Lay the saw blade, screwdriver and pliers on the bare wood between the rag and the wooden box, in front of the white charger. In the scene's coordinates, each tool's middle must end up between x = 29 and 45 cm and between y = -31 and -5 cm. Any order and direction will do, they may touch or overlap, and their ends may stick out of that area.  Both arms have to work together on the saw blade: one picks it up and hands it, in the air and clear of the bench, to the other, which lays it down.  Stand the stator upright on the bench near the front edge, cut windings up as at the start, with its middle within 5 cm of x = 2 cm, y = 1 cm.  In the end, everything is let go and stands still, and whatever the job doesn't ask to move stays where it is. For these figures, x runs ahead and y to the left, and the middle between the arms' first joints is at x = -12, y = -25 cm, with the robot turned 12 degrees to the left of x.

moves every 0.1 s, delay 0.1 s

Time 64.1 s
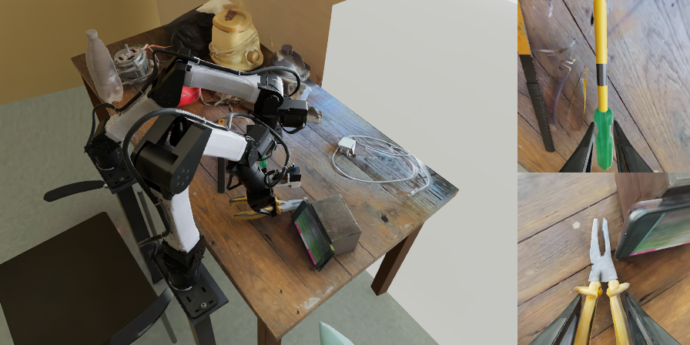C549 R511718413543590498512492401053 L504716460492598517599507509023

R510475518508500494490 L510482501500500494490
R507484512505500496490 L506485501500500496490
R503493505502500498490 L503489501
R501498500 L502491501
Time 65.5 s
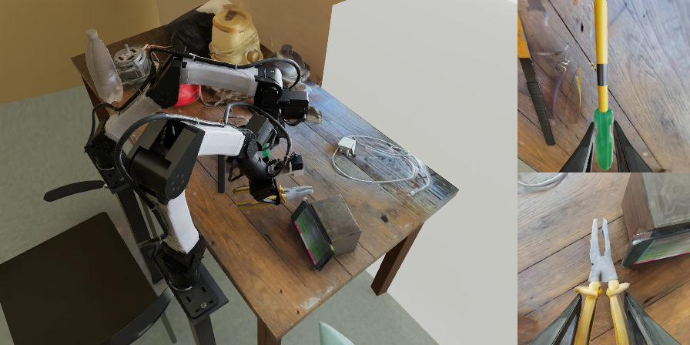C549 R514711417547588505512499401053 L507710460498599517600501504022

L495488508500528502490
L494491510501530503490
L492494516501530503490
L492495519501530503490
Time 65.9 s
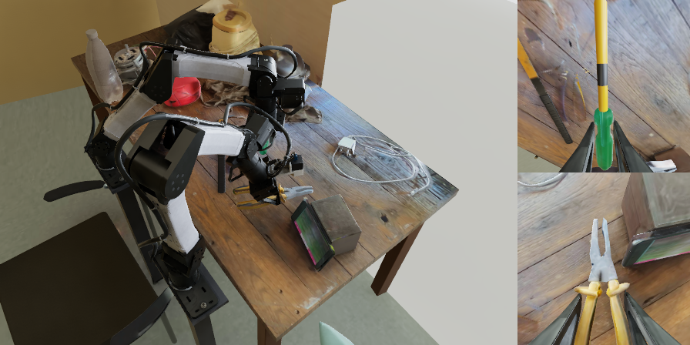C549 R514711417547588505512499401053 L507703461505599516598499478022

R502494503500495500490 L491497521500530504490
R504488507500490500490 L492499522500531504490
R511486518500483500490 L492503522500531504490
R515488528500477501490 L492505521500532504490
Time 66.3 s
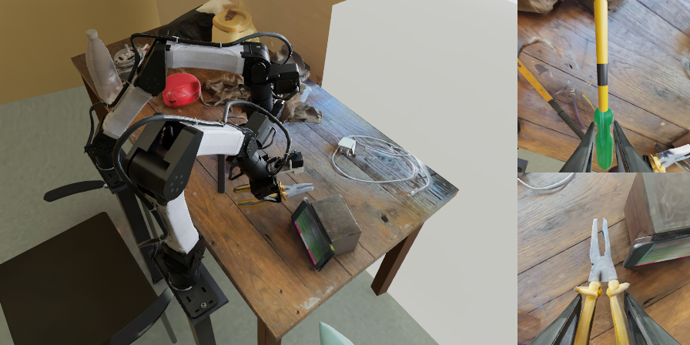C549 R515708420548587509518500402053 L505698469509599514586499449022

R518497533499473502490 L491509521500532503490
R519507535497471503490 L492512520500532503490
R517517534495470504490 L491518518500532503490
R516520534495469504490 L492522515500532503490
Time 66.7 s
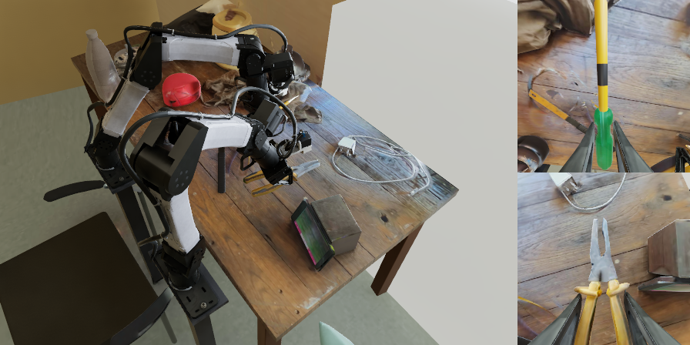C549 R522705431546586522541501409053 L504699476513598512568499427022

R517521536497469504490 L492527510500532504490
R517522536497469504490 L492529507499532504490
R516525535498469504490 L493534503499525503490
R514528534499468503490 L493538501499518503490
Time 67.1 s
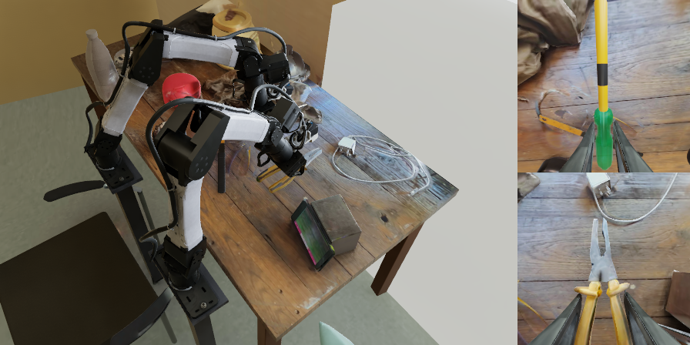C549 R528709441540587530561499421053 L503705480515598509548501412022

R511531530499470503490 L493542499498511503490
R508533525499471504490 L493546498498506503490
R503531516499479504490 L492544499498503504490
R500528509501486504490 L489542499498502505490
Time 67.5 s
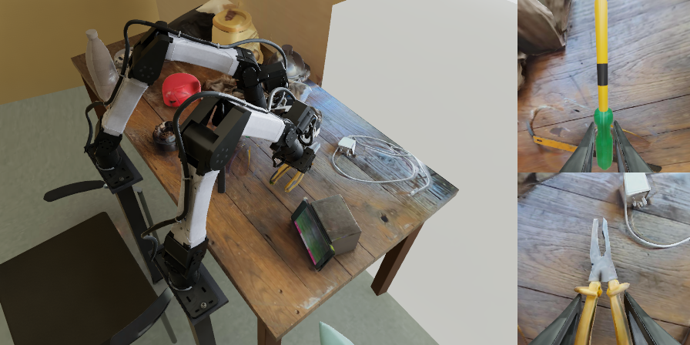C549 R533717451530587538581498441053 L504714480518598508538501407022

R498522504501491504490 L490538499498501505490
R497520501501494504490 L489537498497501506490
R496522498500495505490 L489536499497501506490
R495523496499496506490 L489536499497501507490
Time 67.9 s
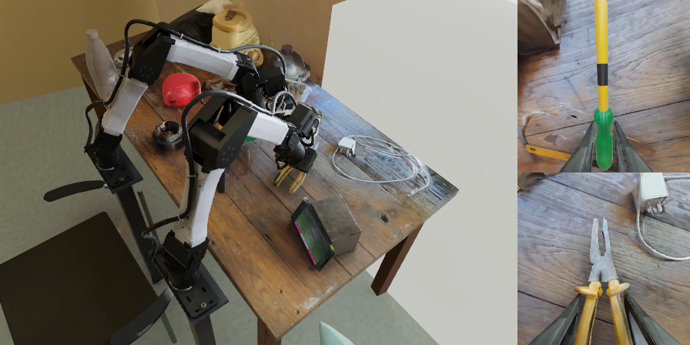C549 R534718453530586541583497445053 L505716480520598508537500407022

R494523494499497506490 L488535499497501507490
R494522494499497506490 L488533498498501507490
R494520494499497506523 L489531498498500506524
R493521493498497507523 L489530499498500506524
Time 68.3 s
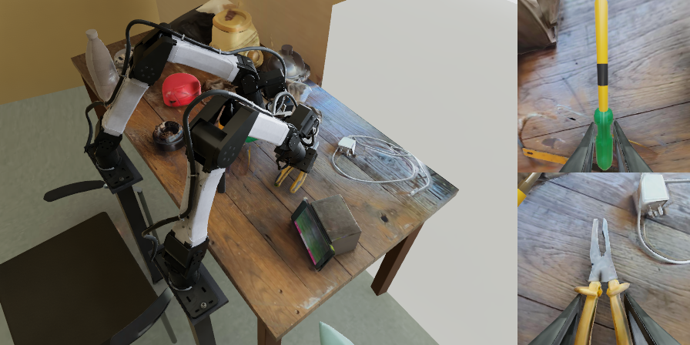C549 R534719454530586542584497445054 L504717480519598508537500407024

R493521493498497507519 L488530498498500507520
R493521493498497507500 L488530498497500507500
R493521493498498506500 L489526498498500506500
R493518494498498505500 L493517499498500504500
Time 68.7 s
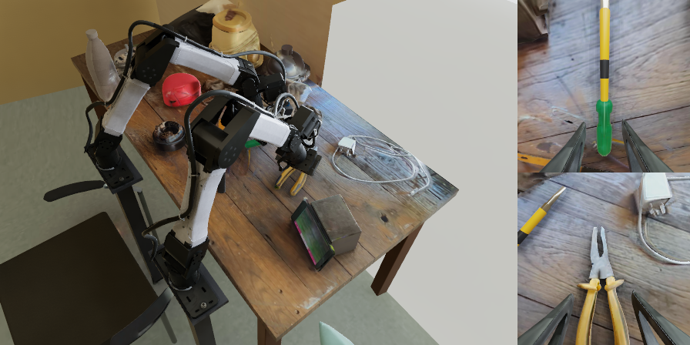C549 R534721453527586542584499446074 L502723480515599507537501407045

R493506495498499504500 L497498500
R495494496 L499487500
R498480497 L499473500
R501466500 L503459501
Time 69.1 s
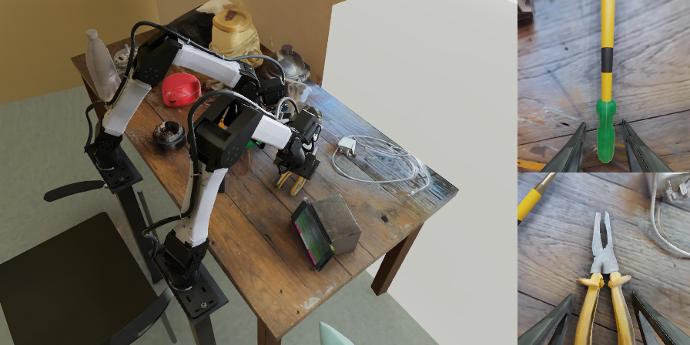C549 R532723452523589540585502448074 L500724479512599506537501407045

R503451502502501498500 L504448503500493496511
R508436508505501495500 L501441505499486494511
R511441511507501493500 L490445506498478493506
R510455510507501493500 L484450508498474492500
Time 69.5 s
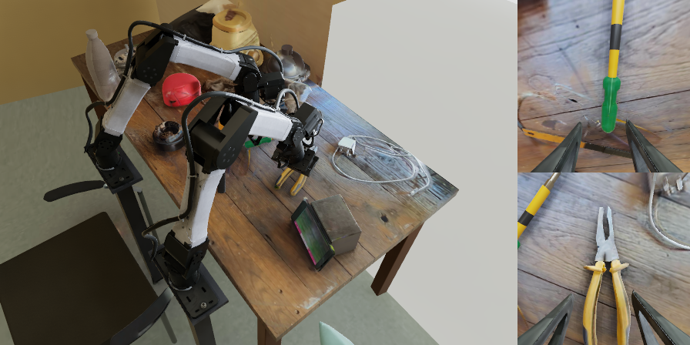C549 R530716450520591537585503448074 L496717479505600504542501409055

R506473505505501496500 L475462507498471493500
R504481503503501497500 L464477504497470497500
R504481503503501497500 L462489503496470500500
R505481503503501497500 L464494503496470499500
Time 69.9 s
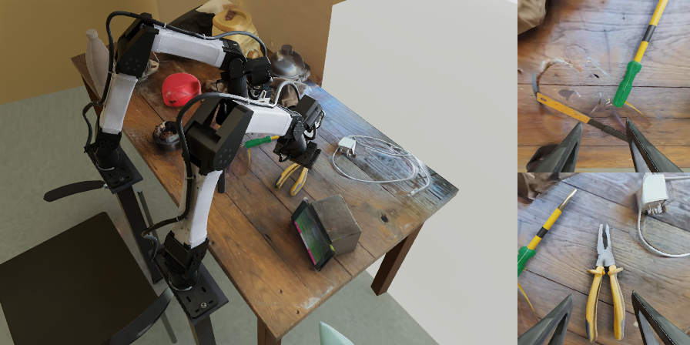C549 R531712451521590539585502448074 L486709482506600503565499424056

R505481504503501496500 L472497503497470498500
R505483504503501497500 L477498503498470498500
R503491501 L485499502499470498500
R501498500 L488501502499470498500
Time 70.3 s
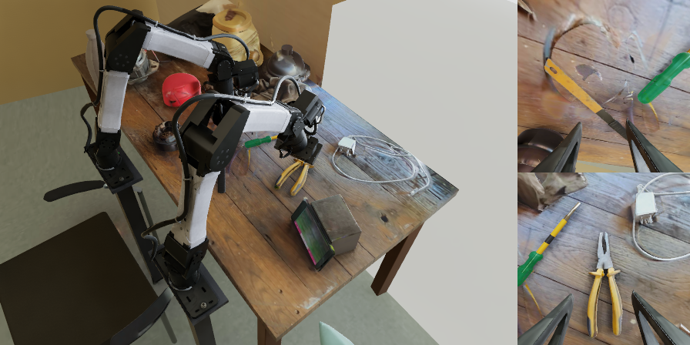C549 R532707452524588542585502448074 L476713483501600501584499445056

R500502498 L492500502499469498500
R500502499 L494499502499469498500
R500502499 L497497502500469498500
R500502499 L499498501500469499500
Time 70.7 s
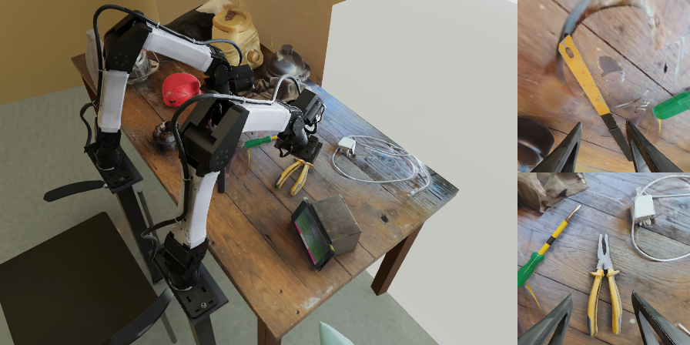C549 R532707452524588542585502448074 L472717483499600499596501470056

R500502499 L500499501500471500500
R500502499 L500501501500473500500
R500502499 L500502501500479500500
R500502499 L499505501500486500500
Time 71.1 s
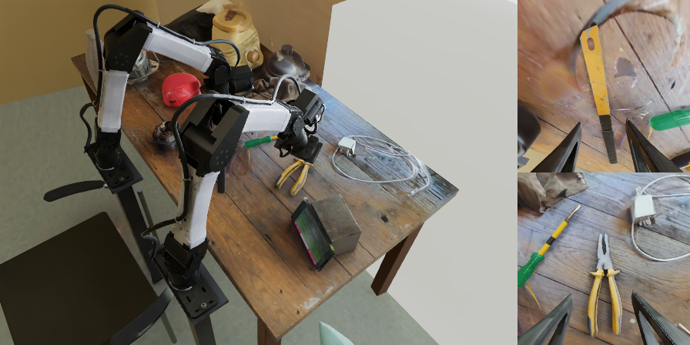C549 R532707452524588542585502448074 L472717483499600499600501496056

L499507500500491501500
L498507500500494501500
R500502500 L499504500500496501500
R499502500
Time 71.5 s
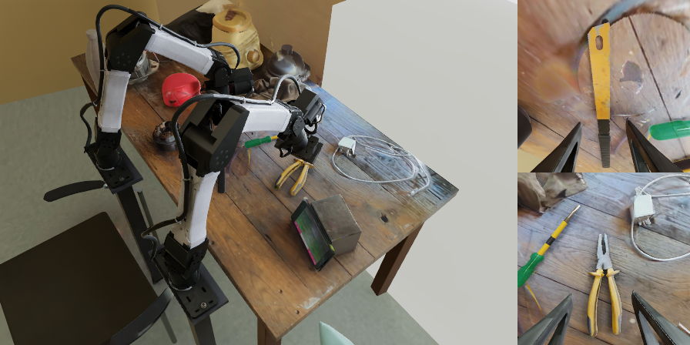C549 R533707452524588542585502448074 L472720483498600499600502504056

hold
hold
hold
hold
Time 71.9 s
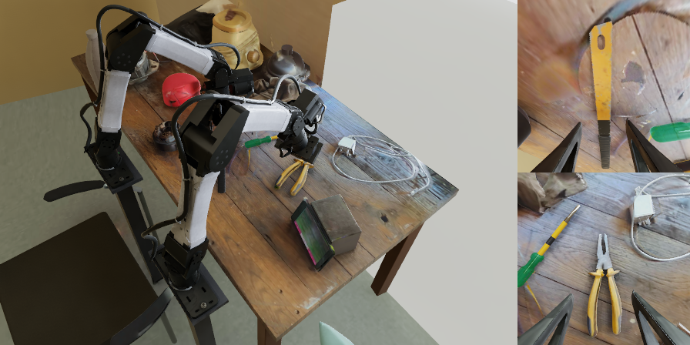C549 R533707452524588542585502448074 L472720483498600499600502505056

hold
hold
hold
hold
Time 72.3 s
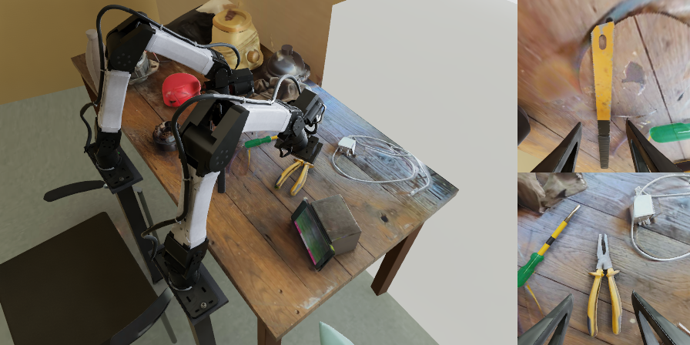C549 R533707452524588542585502447074 L472720483498600499600502506056

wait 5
L500506503
L499513504
L498518504500499500500
L494521502
L494515500
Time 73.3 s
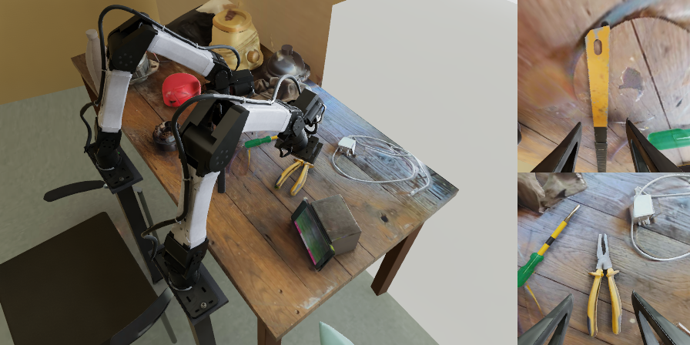C549 R533707452524588542585502447074 L473723484500600499600500507056

L495509499
L495507499
L495507499
L495507499
L495507499
L495507499
L495507499
L495507499500500501460
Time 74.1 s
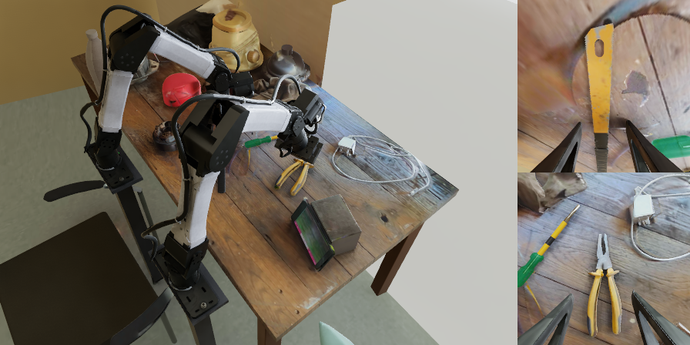C549 R533707452524588542585502447074 L472724484499600499600501507056

L495507499500500501460
L493507499499500502464
L492506498499500503478
L492506498499500503478
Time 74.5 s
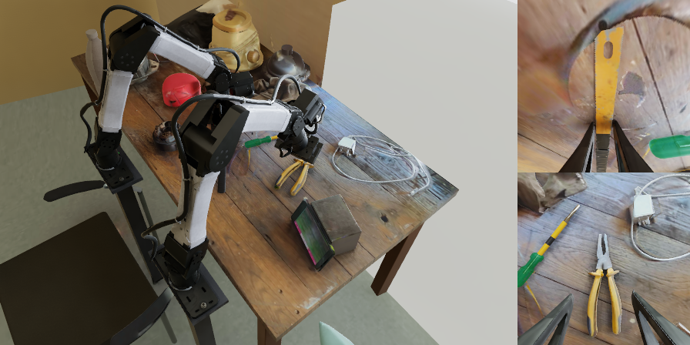C549 R533707452524588542585502447074 L473724484501600499600499507023

L492506498499500503478
L492499498
L493491499
L494480499
L498470500
L508459504502500496490
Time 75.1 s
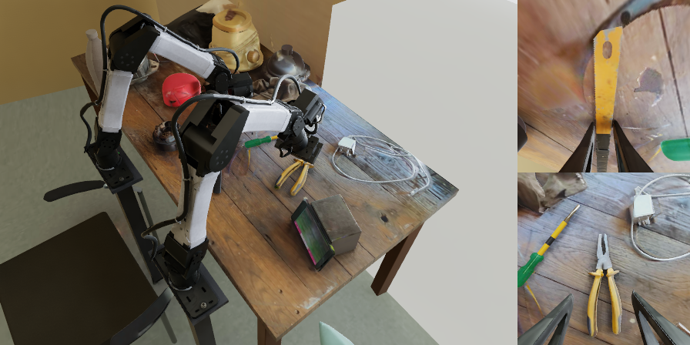C549 R533707452524588542585502447074 L468723483492600496599508507023

L515451506503501492490
L515458506503501491490
L513470506503500492490
L510480505503500494490
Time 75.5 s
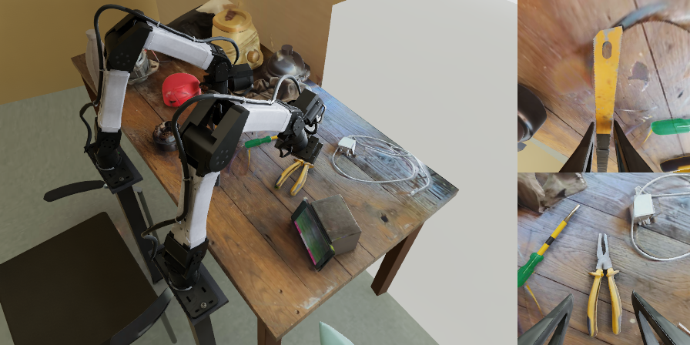C549 R533707452524588542585502447074 L470715483495600497600506508023

L509483504502500495490
L509483504502501495490
L509483504502501495490
L508485503502500495490
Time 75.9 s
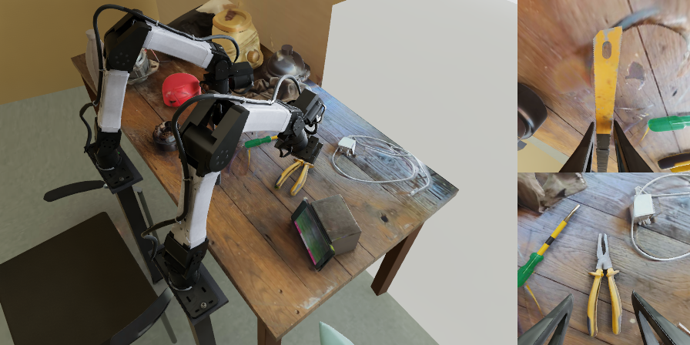C549 R533707452524588542585502447074 L471714484496600498600504508023

L505489502502500496490
L502494501
hold
hold
